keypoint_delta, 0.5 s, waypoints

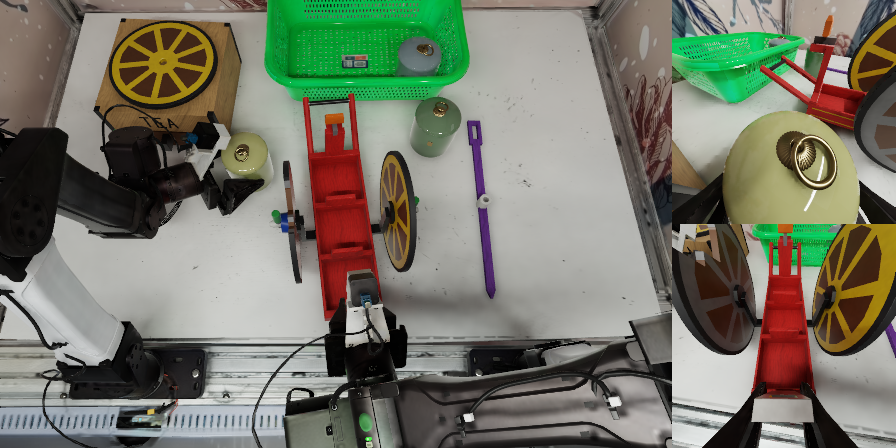R 28 593 90, -11 62 78, 99 3 12, 32. L -163 655 351, 82 34 46, 50 -4 -86, 86. Camera 700, 0 94 34, 100 0 0

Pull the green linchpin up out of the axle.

R500500500532501504468499496 L478440439481503507547500429
